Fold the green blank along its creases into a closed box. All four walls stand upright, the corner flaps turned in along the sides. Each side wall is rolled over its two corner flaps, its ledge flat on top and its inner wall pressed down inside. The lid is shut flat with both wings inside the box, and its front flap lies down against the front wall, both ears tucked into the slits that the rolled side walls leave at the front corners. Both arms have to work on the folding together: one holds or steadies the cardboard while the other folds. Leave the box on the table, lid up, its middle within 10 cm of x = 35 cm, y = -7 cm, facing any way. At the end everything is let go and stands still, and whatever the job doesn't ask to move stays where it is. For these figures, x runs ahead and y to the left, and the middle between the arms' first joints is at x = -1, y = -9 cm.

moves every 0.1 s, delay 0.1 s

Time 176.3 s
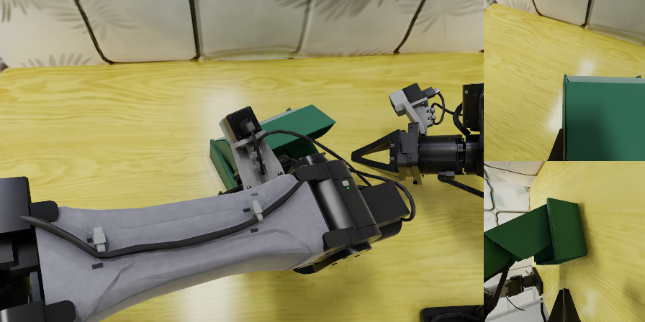C566 R548641315413544520546589505000 L502626302465566567589502545001

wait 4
L504502498499502498499
L508505497498504497499
L509507496499508497499
L507508496500511498499
L502508496501513500499
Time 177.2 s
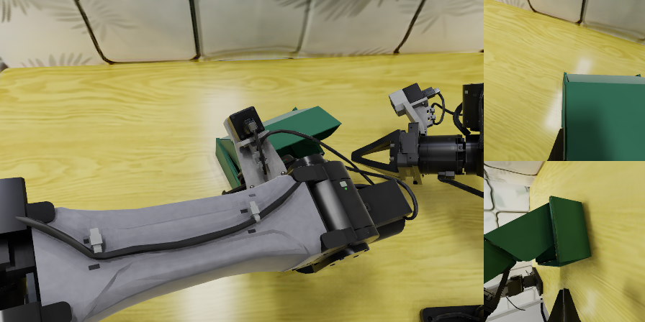C566 R548641315413544520546589505000 L504627302469567567590499543001

L501507496502515500499
L499507497503516501499
L498506499504515501499
L499506501505515502499
L499506502505515502499
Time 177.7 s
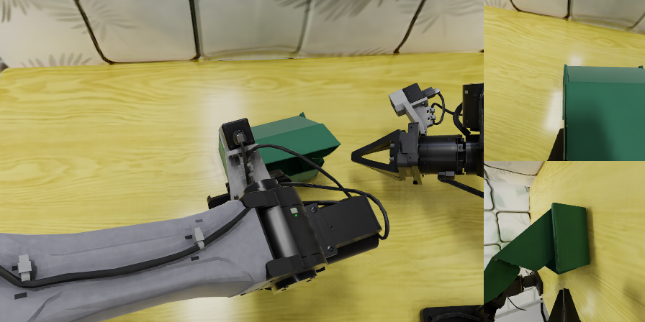C566 R548641315413544520546589505000 L502629301481567572596499527001

L498505502507515502499
L498503503507514501499
L499502505508514500499
L500502506509513500499
L497503505509513500499
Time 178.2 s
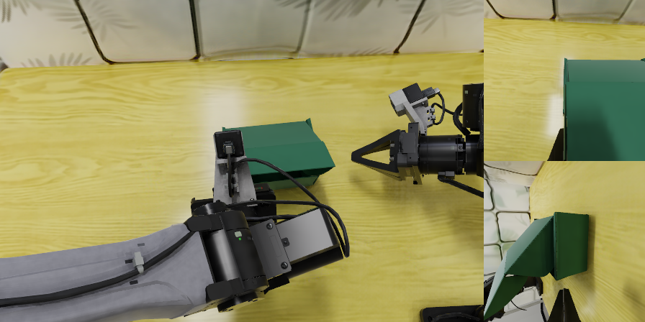C566 R548641315413544520546589505000 L499632300492564576599500510001

L496504505508512500499
L492504504507508500499
L490504504505505501499
L490505502503501501499
L489505501502498501499
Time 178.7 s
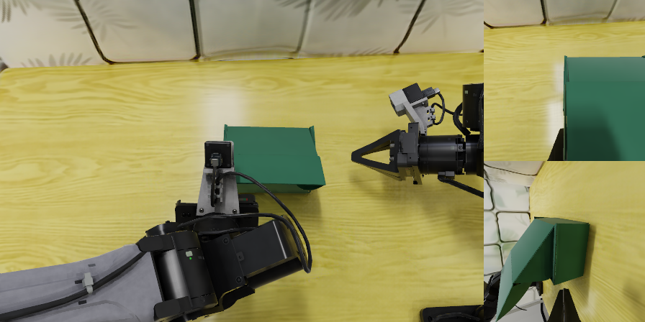C566 R548641315413544520546589505000 L496635300501560580600501498001

L492504501
L492503501
L492503501
L493503501
L493503501
L493503501
L494502502
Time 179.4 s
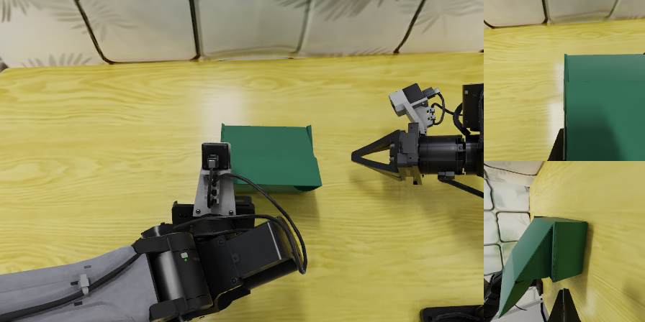C566 R548641315413544520546589505000 L494635300501560580600502497001

L497500502
L499498502
L501498502
L501498501
L501499501
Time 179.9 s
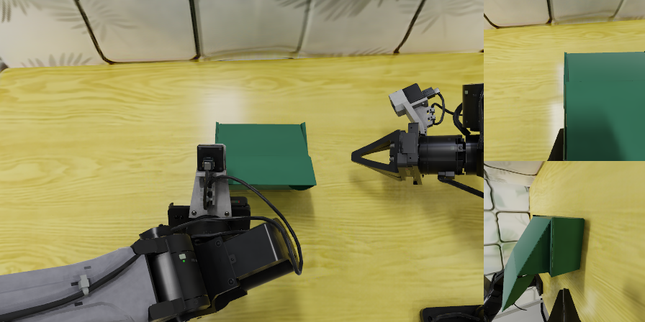C566 R548641315413544520546588505000 L493636300499560580600503499001

hold
hold
hold
L502500500500499497499
L503499500500498495499
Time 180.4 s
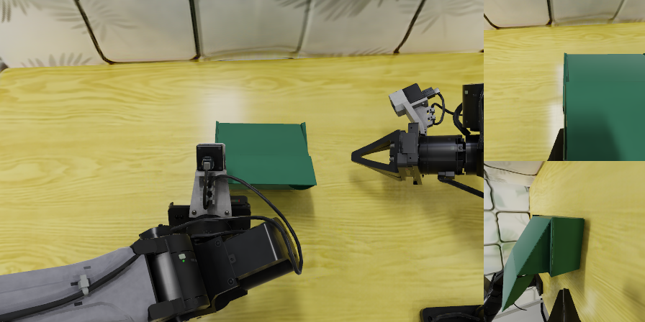C566 R548641315413544520546588505000 L493636300499559581600502500001

L503500500500498495499
L502500500500499496499
hold
L500501499499501500499
hold
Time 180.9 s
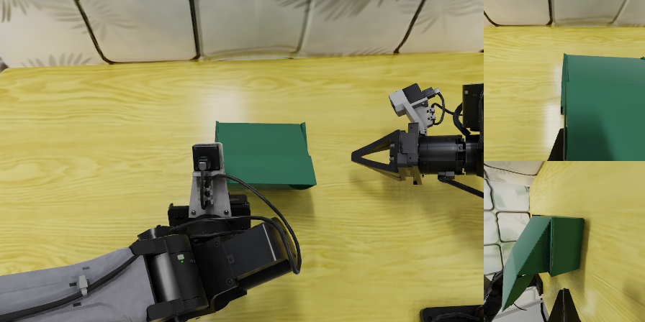C566 R548641315413544520546588505000 L494635301500558581600497502001

hold
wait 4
L500501499499501501514
L501501499499501501509
L501501499499501501505
hold
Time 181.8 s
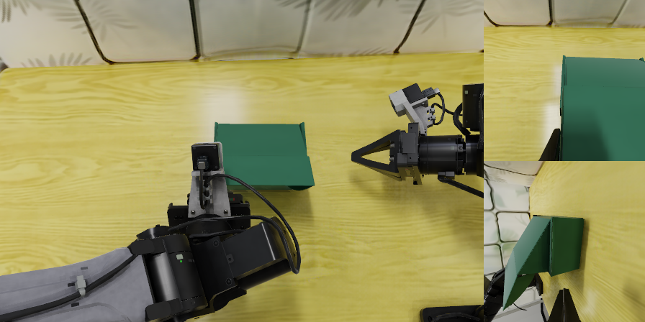C566 R548641315413544520546588505000 L494635301500558581600497502010

hold
hold
hold
L500501500500500501509
L500500500500500501509
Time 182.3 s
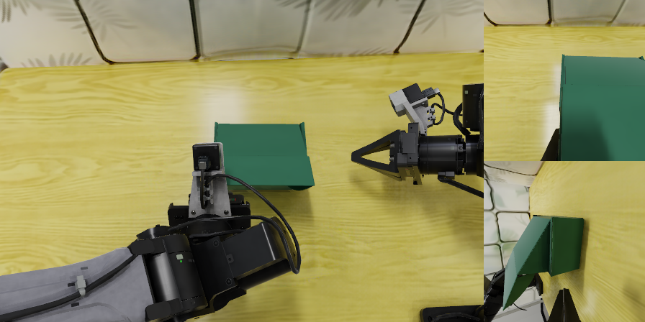C566 R548641315413544520546588505000 L494636300501559581600497501011

L500500500500500500505
hold
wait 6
L489499494500496503500
L478498488500493505500
L477492482502493506500
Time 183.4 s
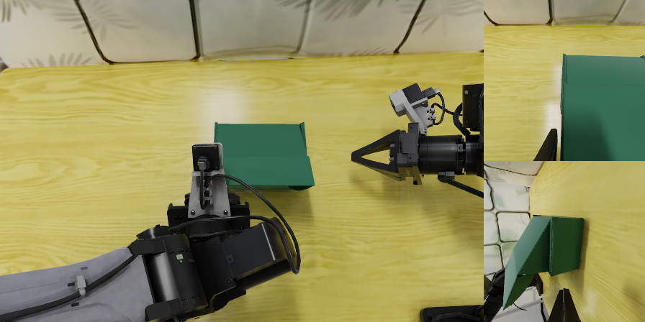C566 R548641315413544520546588505000 L492636300499560580600499502017

L481483478506494505500
L492480481507497502510
L500479486506499499510
L504484494505499497510
L508487498504500496506
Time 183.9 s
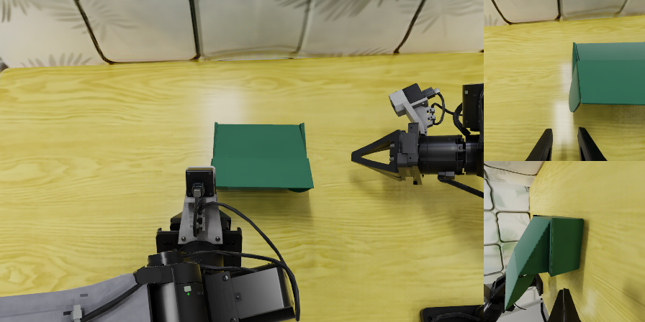C566 R548641315413544520546588505000 L490634292496559580600505502028

L506489501504500496506
L505489502504500497500
L504490502503499497500
L504490502504499497500
L504490502504499496500
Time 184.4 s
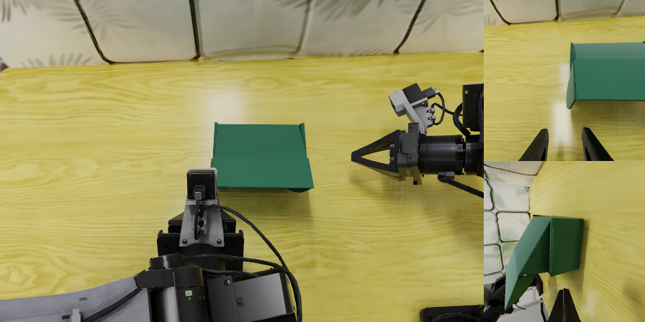C566 R548641315413544520546588505000 L490634291496559581600505501035

L504490502504499497500
L504490502503499497500
L503492501502499497500
L500496501
hold
hold
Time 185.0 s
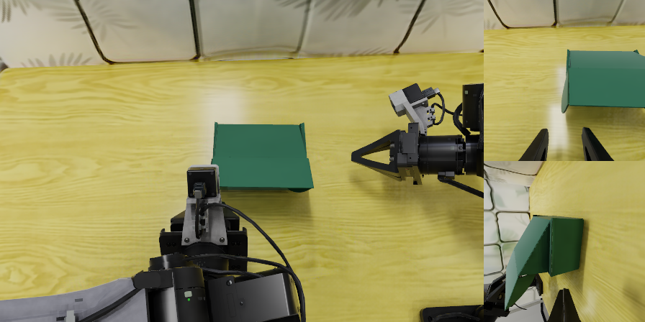C566 R548641315413544520546588505000 L492631292498557582600501502035

L498502500
L498502500
L498502500
L498502499
L499502499
L499501500
L499501500
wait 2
L506503502499503500500
L512504505499505499500
L514506510498506498500
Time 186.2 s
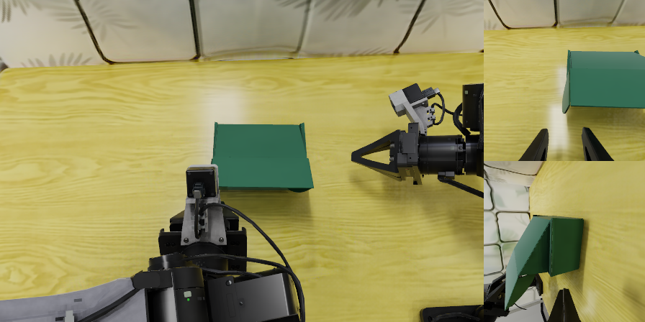C566 R548641315413544520546588505000 L492631292498557582600502501035

L513508514498506498500
L508512516497504498500
L506513515497504499500
L504512512497503499500
L502512510497502499500
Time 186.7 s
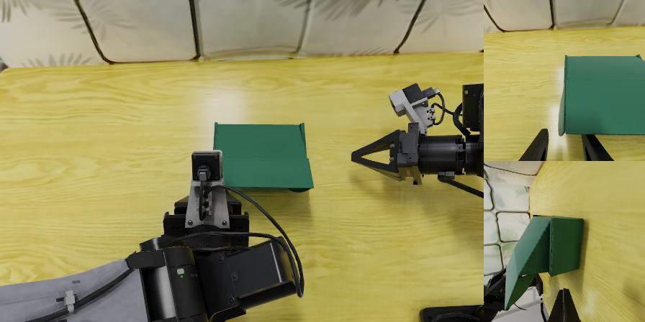C566 R548641315413544520546588505000 L492632297499557582600502500035

L501511505498501499500
L501510502498500499500
L503509500
L504508500498500498500
L504508500498501498493
L505508500498500497493
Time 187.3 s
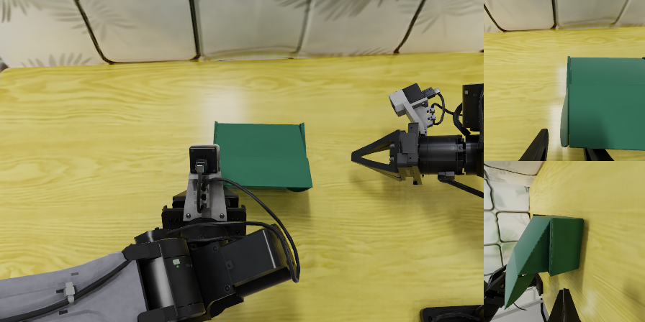C566 R548641315413544520546588505000 L491633299498558582600502501033

L505508500498501498485
L504508500498501498488
L504508500498501498485
L503508500498501499490
L502507500498500499488
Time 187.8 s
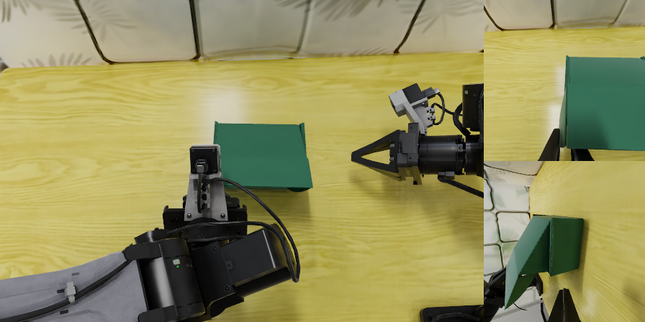C566 R548641315413544520546588505000 L492634299499558581600501501009

L502505500499500500493
L501502500
hold
hold
hold
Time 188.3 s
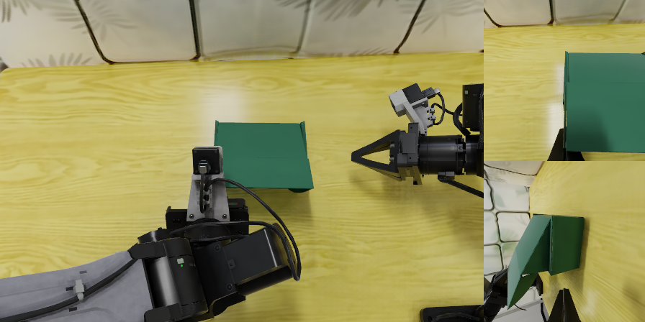C566 R548641315413544520546588505000 L493635299499559581600500501001

hold
hold
hold
L499500500500500500514
L499500500500500500509
L500500500500500500505
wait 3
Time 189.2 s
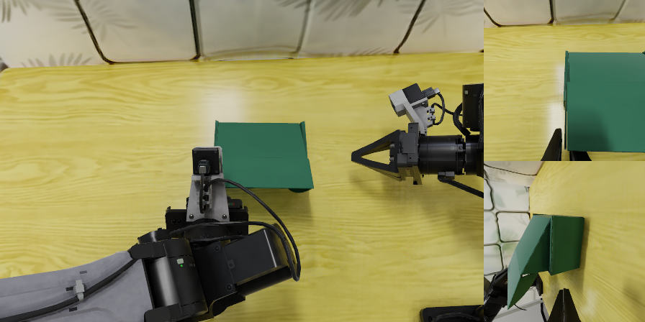C566 R548641315413544520546588505000 L493635299499559581600501501009

hold
L497500500500499500517
L494501499500498501517
L491499496500497502519
L488498492500496503510
L487494487500496504505
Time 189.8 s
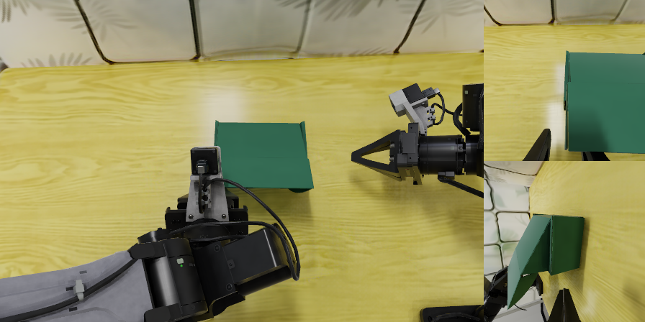C566 R548641315413544520546588505000 L492636299498559580600499502032

L488489484501497504500
L492483483502498503500
L496477485503499501500
L499476490504500499500
L499477493504501498500
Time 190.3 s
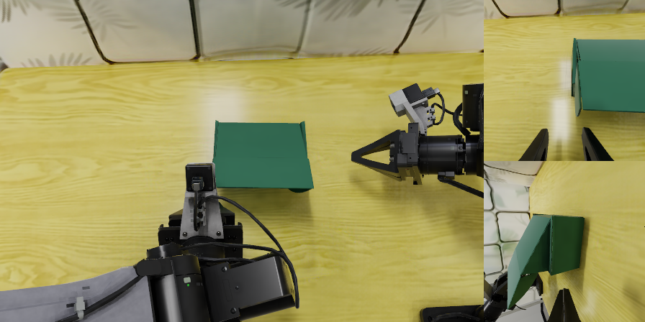C566 R548641315413544520546588505000 L490636293496562579600503503035

L500480497504501498500
L503482499504502498500
L503484500504501499500
L503485501504501499500
L503485501504501499500
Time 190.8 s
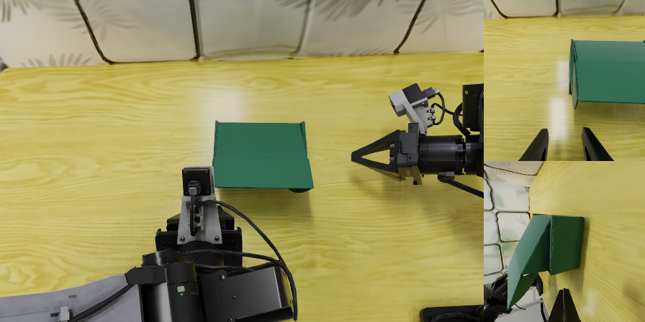C566 R548641315413544520546588505000 L490634291498562579600501502035

L502485501504501499500
L502485501504501499500
L502485501504501499500
L502486501504501500500
L501490501
L499495501
L497499500
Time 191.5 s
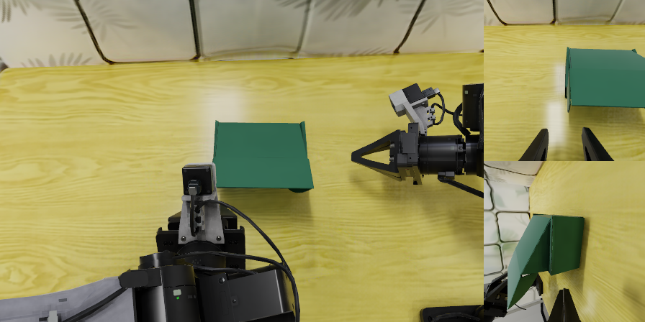C566 R548641315413544520546588505000 L492631291500559581600498501035

hold
hold
hold
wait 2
L508501498500499500500
L515501496501498500500
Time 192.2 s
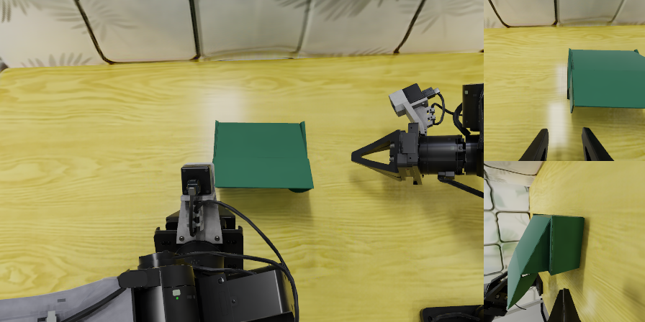C566 R548641315413544520546588505000 L491630291499558581600500501035

L530503496
L539507496500498502500
L544508498
L546507500499498502500
L546508501499499502509
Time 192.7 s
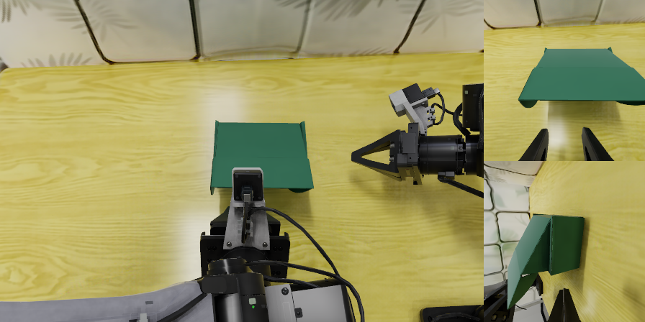C566 R548641315413544520546588505000 L506629290500558581600501499035

L547509502499500503509
L540511504500500502511
L534513505500500501507
L518513504500499502509
L508511503500499501506
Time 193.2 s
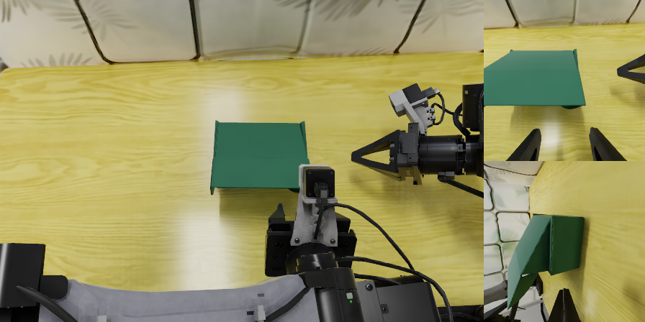C566 R548641315413544520546588505000 L524630291501558582600500499051

L502510503500499502505
L501510503
L501510502
L501510502
L501509502
